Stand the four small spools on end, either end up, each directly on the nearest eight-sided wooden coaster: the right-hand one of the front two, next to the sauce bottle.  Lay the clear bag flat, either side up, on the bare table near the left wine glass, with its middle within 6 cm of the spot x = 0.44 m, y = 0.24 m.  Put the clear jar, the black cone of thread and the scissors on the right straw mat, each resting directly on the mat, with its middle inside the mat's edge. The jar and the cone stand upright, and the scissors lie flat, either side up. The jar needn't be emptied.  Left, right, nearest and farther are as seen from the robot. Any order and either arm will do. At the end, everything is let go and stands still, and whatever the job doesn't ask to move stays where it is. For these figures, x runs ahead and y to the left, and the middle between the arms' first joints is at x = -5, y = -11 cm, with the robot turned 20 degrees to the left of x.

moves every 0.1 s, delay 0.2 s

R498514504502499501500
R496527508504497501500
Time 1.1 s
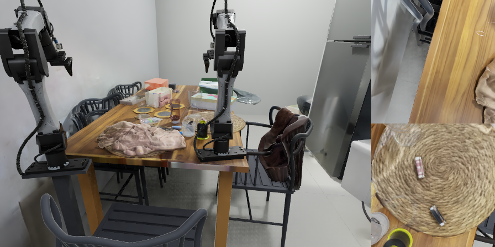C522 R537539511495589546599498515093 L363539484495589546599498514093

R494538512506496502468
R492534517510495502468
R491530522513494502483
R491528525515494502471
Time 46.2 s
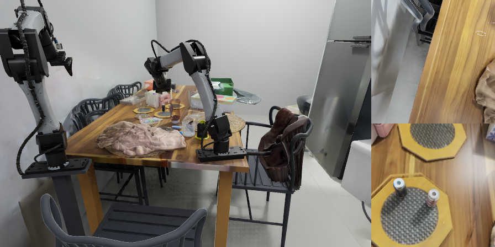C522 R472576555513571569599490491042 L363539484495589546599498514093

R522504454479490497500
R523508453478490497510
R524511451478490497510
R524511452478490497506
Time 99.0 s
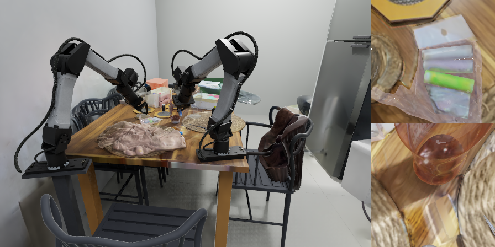C522 R492589511477580555592499540016 L441596530534581548568514428093

L526523527495502489500
L521524521495501491500
L516526515495501493500
L513524512497501495500
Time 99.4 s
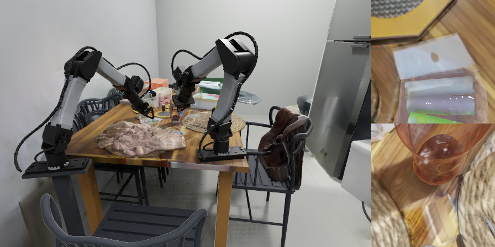C522 R492589511477580555592499540016 L449607537541581542567505426093

L511522510498501496500
L509516508499500496500
L508512508499500496500
L507508507500500496500
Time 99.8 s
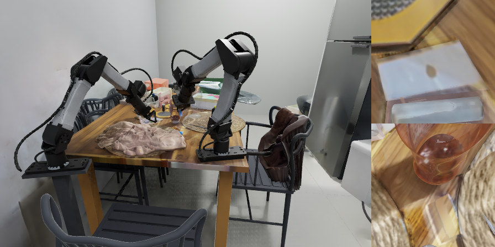C522 R492589511477580555592499540016 L451613539542582540567502426093

L506506506500500497500
L505506505
L504507504
L504507503498501498495
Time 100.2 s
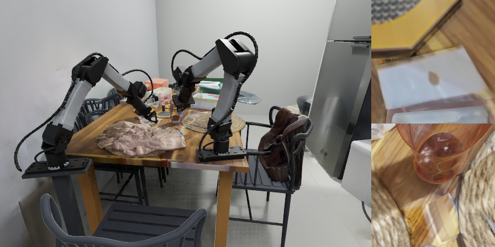C522 R492589511477580555592499540016 L451613540543581541568502426093

L504507503499501498495
L504507502499501498494
L502505501499500498494
L500504500499500499494
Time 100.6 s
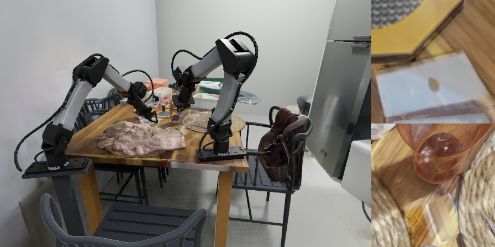C522 R492589511477580555592499540016 L452614541544580541567501426088

L499503500499500500494
L499503499499500501494
L499503498499500501494
L498503498499500501494
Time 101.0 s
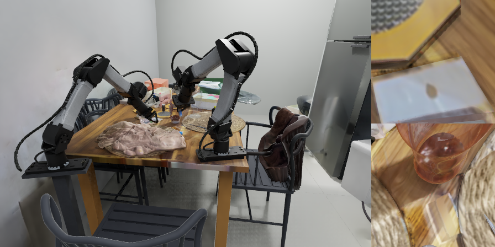C522 R492589511477580555592499540016 L453614542545579541567500426080

L498503498499500501494
L498503498499500501495
L498503497499500501495
L498495498499500501507
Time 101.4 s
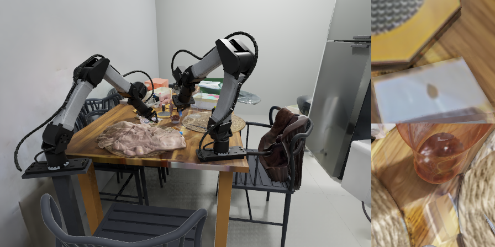C522 R492589511477580555592499540016 L453614542545579541567500426077

L498487497
L496479493499498501500
L494472489499497501500
L494473490500497500500
L495474494
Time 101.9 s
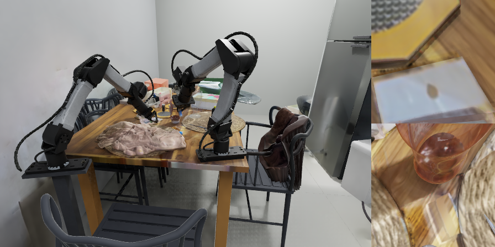C522 R492589511477580555592499540016 L453614541544581539567499426077

L497475499504498499500
L499475502505498499500
L499475503505498499500
L499475503505498499500
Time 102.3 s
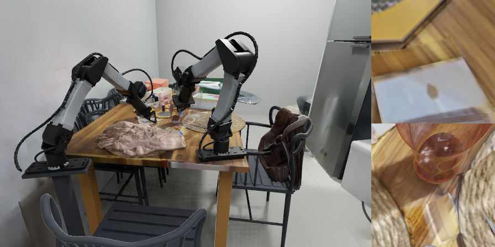C522 R492589511477580555592499540016 L451613538543582537568497427077

L500477504505499499500
L501482504504500499500
L501492502
hold
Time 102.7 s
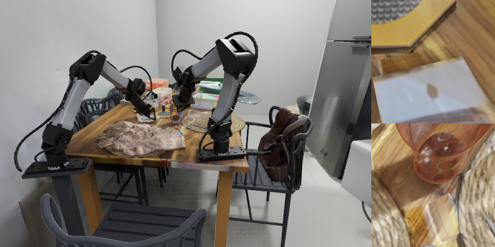C522 R492589511477580555592499540016 L451608539543581540569499428077

L501502500
L501502500
L501502500
L501502500
L501502500
L501502500
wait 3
L493493493500498500500
L485485486501497500500
L473480481501497500500
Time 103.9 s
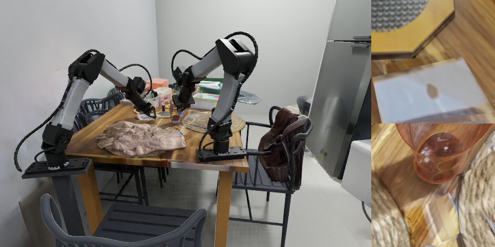C522 R492589511477580555592499540016 L451607539543580541569499428077

L465471485503496498500
L461468491504496497500
L455478498504497498500
L454487502503500498500
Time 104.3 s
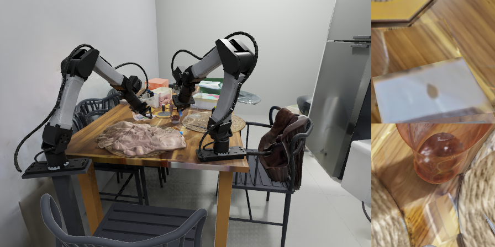C522 R492589511477580555592499540016 L443602532541581542571500430077

L456494503502502498500
L459498508501504497500
L461499511502505497500
L464499514502506497500
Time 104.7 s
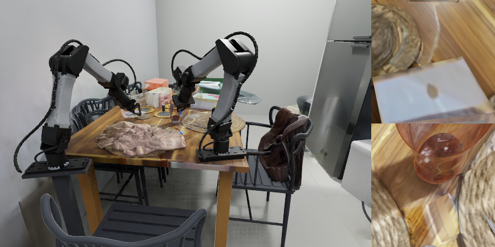C522 R492589511477580555592499540016 L429600533540580544574500432077

L467503519501507498500
L469507524500507498500
L471513526499507498500
L473517525497507498500
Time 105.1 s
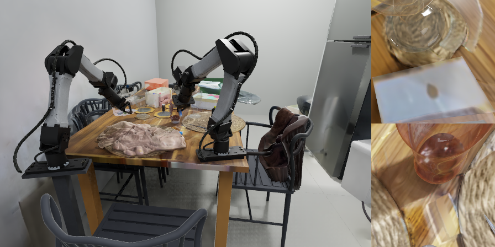C522 R492589511477580555592499540016 L416599539542578546573502431077

L476517527496506498500
L479515529496506498500
L483516530496506498500
L487517527495505498500
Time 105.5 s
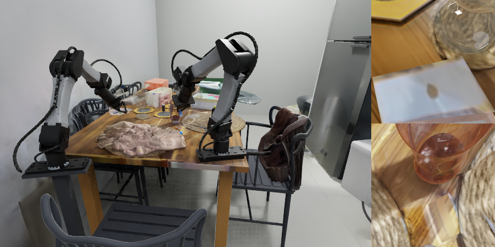C522 R492589511477580555592499540016 L406602553543578545570503429077

L491518522494504498500
L494517512494503498500
L497519506494503498500
L497521502494502498500
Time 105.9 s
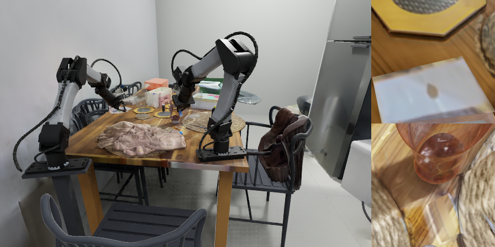C522 R492589511477580555592499540016 L402604564543579544568504427077

L498522503495502497500
L498521501495501497500
L498519499496501497500
L497517498496501497500
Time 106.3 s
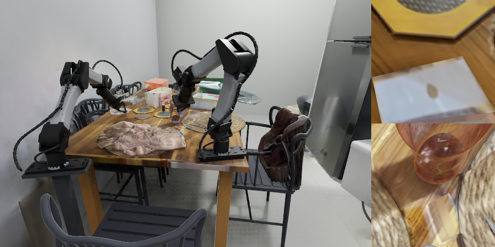C522 R492589511477580555592499540016 L402608566543580542568502426077

L497517498497501497500
L497516498497501497500
L497517498498501497500
L498517498498501497500
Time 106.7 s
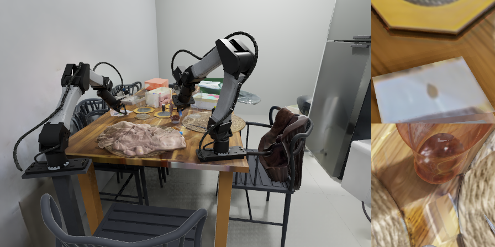C522 R492589511477580555592499540016 L402610566543580541567501426077

L498516498498501497500
L497517496497501497500
L498518495497501497500
L497518495497501497500
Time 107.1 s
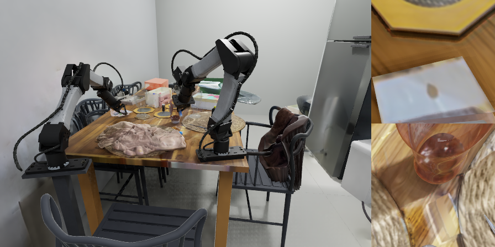C522 R492589511477580555592499540016 L402610566543580542567502426077

L497517495496501497517
L498516495496501497517
L498514496497501498510
L498508497
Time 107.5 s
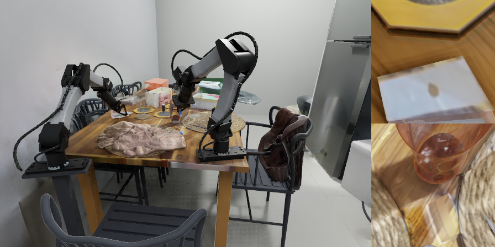C522 R492589511477580555592499540016 L402612566544580541567501426088

L500502498
L501502498
L501502498
L501503498
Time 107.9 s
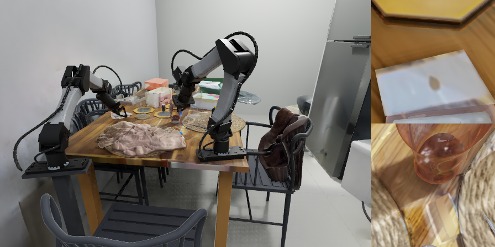C522 R492589511477580555592499540016 L402614566546580540567499426093

L500502498
L500502498
L500502498
L500502498
L500502498
L500502498
L500502498
L500502498
L500502499
L500502498
L500502498
R487501505503503501500 L500489498
R474502510506506501500 L500477498
R463503517509508501500 L500467498
R459500523512511503500 L500456500
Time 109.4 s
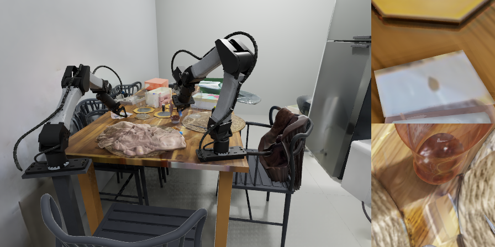C522 R491590511478581555592498540016 L402614566546580540566499425093

R461496528514513504500 L500448504
R463494532515514504500 L496446503505498500500
R464494534515514504500 L492448500506497500500
R467495535515514504500 L489450495506497500500
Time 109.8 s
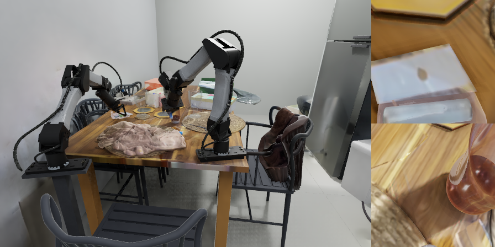C522 R478593516482577561594494535016 L402610563546582534566494425093

R470496537515513504500 L483444491508495500500
R473497538515513504500 L477439489509494500500
R475498539514512503500 L475436488510494501500
R479498541514511503500 L477438493511495501500
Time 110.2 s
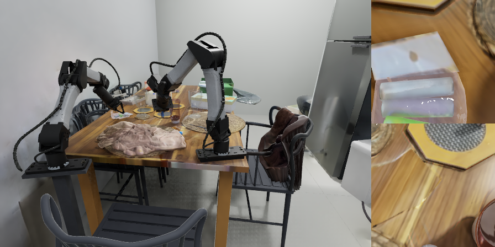C522 R467595527488569571597492524016 L399605557545583532568491427093

R482498543514511503500 L480444493510496501500
R486499543513510503500 L484452492509496501500
R491499545513509503500 L489461496508498501500
R497499548513509503500 L494466501508499501500
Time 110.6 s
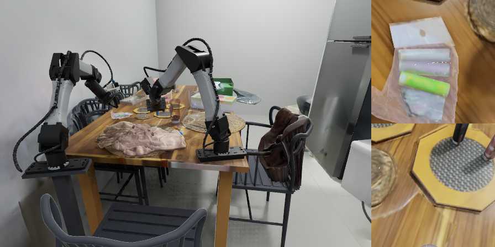C522 R457597540493560580599492514016 L392594552543582537572493431093

R500500548513509503500 L496468507509499501500
R502501548512507502500 L497469507509499501500
R504501543512506502500 L497469507509499501500
R505501538511505502500 L497468507509499501500
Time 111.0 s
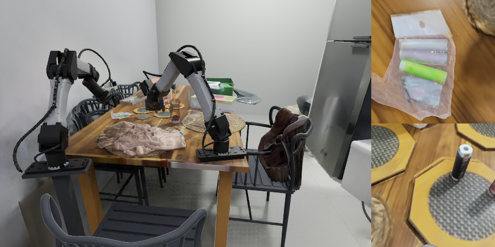C522 R456598553497553585600494507016 L391594550543583536572493431093

R505500528509504502500 L497470508509500501500
R503503521508502502500 L497478507507500501500
R503506515507502501500 L498490506504500500500
R502509513506501501500 L499498505
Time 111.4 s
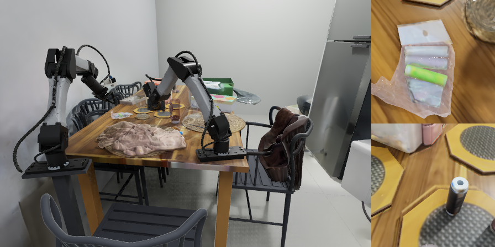C522 R458600565500545589600497502016 L391587551542580542573497431093

R502508510505501501500 L500500503
R502507508504501501500 L500500503
R501505505504501501500 L501502501
R500508503503501501500 L501503501
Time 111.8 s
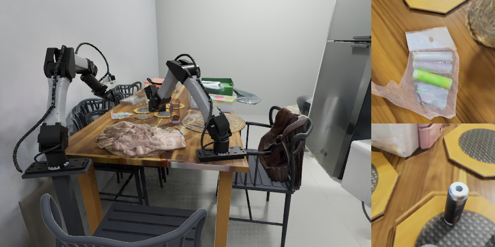C522 R459603567500543590600497502016 L390585552542580543573499431093

R500508502 L501505500
R501510501 L501505499
R501510501 L501505499
R501508501 L500505499
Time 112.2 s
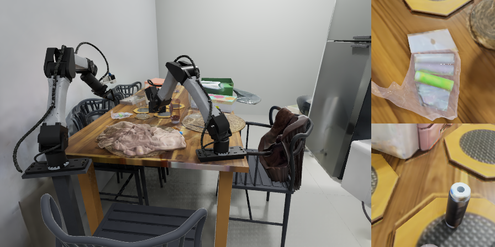C522 R458604568499541591600498501016 L390585552542579544573499431093

R501506501 L500504499
R502505500 L500505499
R502505500 L500505499
R502505500501501499527 L500504499
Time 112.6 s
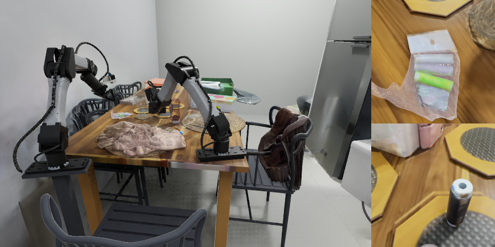C522 R458605569499541591600498501016 L390585552542579544573499431093

R502505500501501499527 L500504499
R502505500501501499516 L500504500
R502504499 L500503499
R502502499
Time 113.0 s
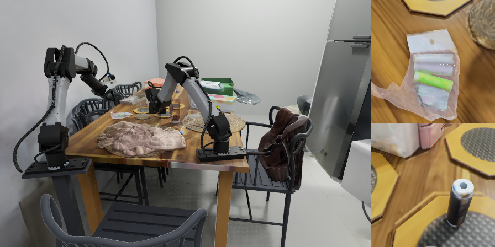C522 R458606569499540592600499501042 L390585552543579543572499431093

R502501499
R501502499
R501503498
R501503498
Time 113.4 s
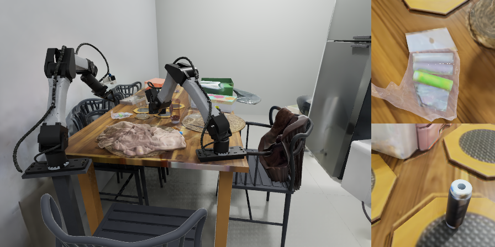C522 R458606569500539592600498500042 L390586552543580543572498431093

R501503498
R500502499
hold
hold
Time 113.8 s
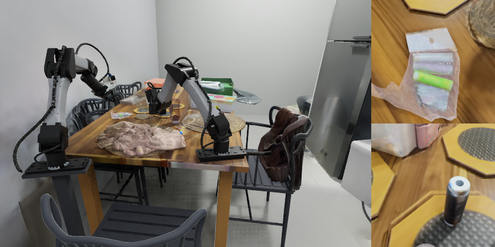C522 R459607569500539592600498500042 L390586552543580543572498431093

hold
R500487497
R500474494
R501468490497502500500
R501460489497504502500
R498459481494508506500
R496465474490512508500
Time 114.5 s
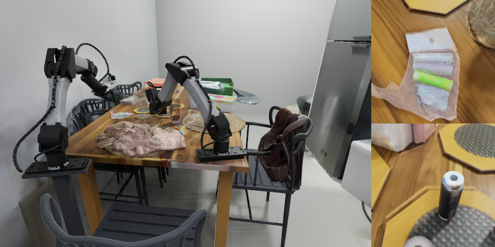C522 R460606567502542591600495500042 L390586552543580543572498431093

R497472466487516510500
R502477460484518511500
R509481455482520511500
R514483453482521511500
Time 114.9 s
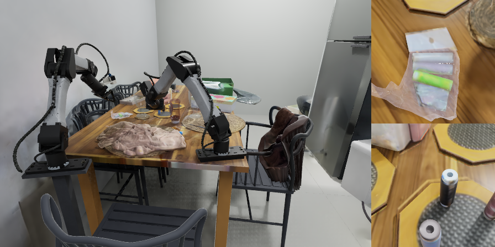C522 R458599561508551586600501490042 L390586552543580543572498431093

R518483453481521511500
R520483451481521511500
R521483451480520512500
R521483450480520513500
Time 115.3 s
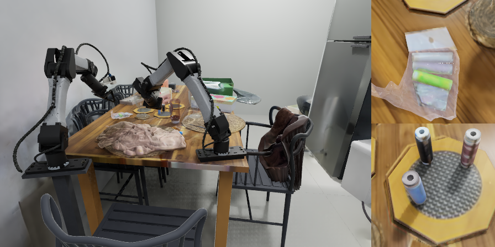C522 R460597547518567572595508469042 L390586552543580543572498431093

R522484450480519514500
R522483450480519514500
R523484452479518515500
R525485452479518515500
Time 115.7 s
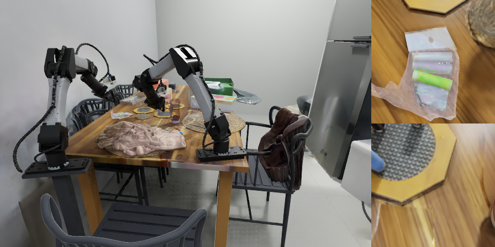C522 R465596536521581555586511451042 L390586552543580543572498431093

R528489452478517515496
R531491453477517514500
R532493454477517514495
R530493455478516515500
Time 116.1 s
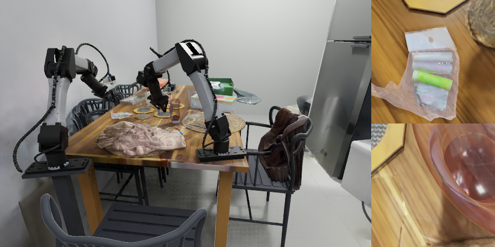C522 R471594525515592537576514436039 L390586552543580543572498431093

R529493454478516516495
R527492455479515517500
R526493456479515517500
R525493456479515518500
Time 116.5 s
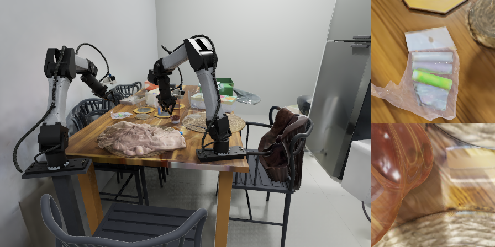C522 R480594515505598518562511423034 L390586552543580543572498431093

R524494456480515518500
R521494458481514518500
R513492466486510514500
R509492471488508514500
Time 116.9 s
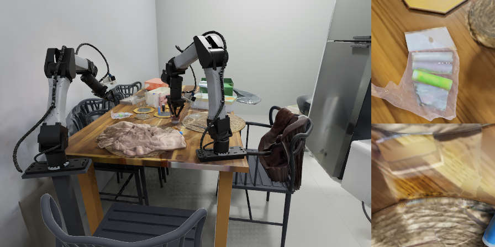C522 R489595505491600501548506412034 L390586552543580543572498431093

R508493474489507513500
R509494474489508512500
R508492477491507511500
R503491482494504508500
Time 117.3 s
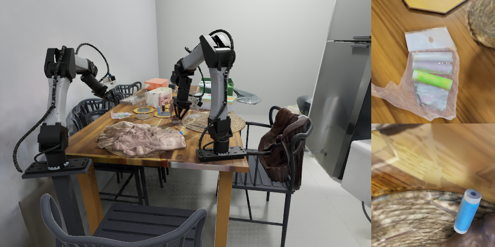C522 R493595499479598493539502408034 L390586552543580543572498431093

R503491483494504508500
R503492484494504507500
R506493483494504507500
R505493483494504507500
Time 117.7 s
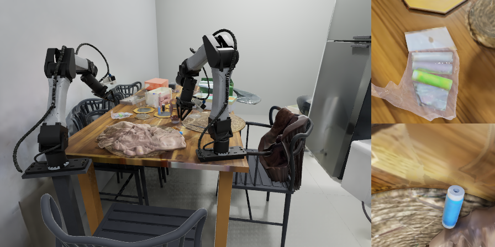C522 R494595497474596491536501407034 L390586552543580543572498431093

R505493483495504507500
R503492485495503506500
R501492487496502505500
R500492489497501504500
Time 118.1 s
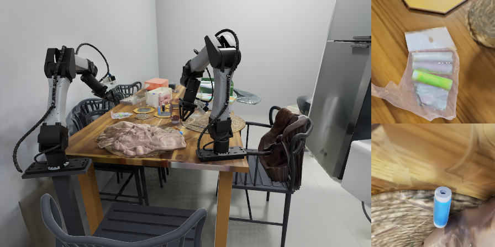C522 R496595494469594489532500405034 L390586552543580543572498431093

R500492489497500503500
R500492489497500502500
R500492490497500502500
R501494490497500502500
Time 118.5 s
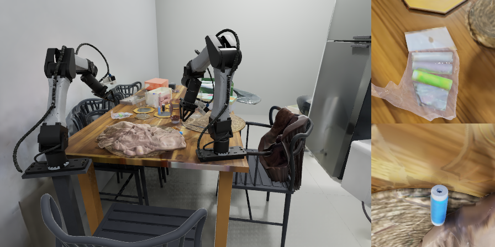C522 R496595494466594489531500405034 L390586552543580543572498431093

R502496492
R502498494
R501501496
R500501498
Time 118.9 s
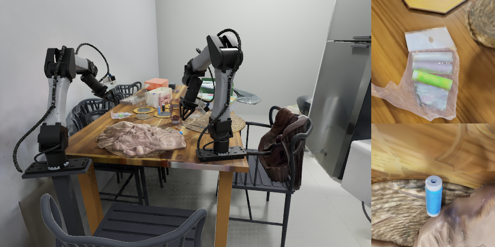C522 R496593492465593488530499405034 L390586552543580543572498431093

hold
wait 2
R498512500
R496524499501501499500
R493536500
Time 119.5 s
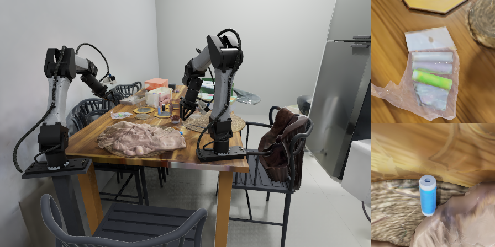C522 R496594491465593486530497405034 L390586552543580543572498431093

R489541504502503500500
R488537509503503500500
R489531512504503501500
R490521513505503501500
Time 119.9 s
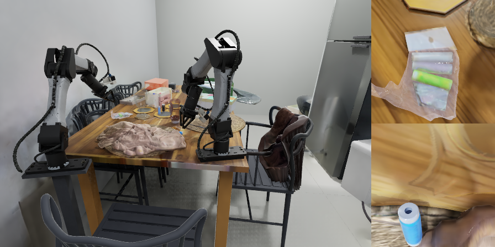C522 R496604488466593484531494405034 L390586552543580543572498431093

R491517512505502501500
R493513509503502501500
R494512507
R496509506
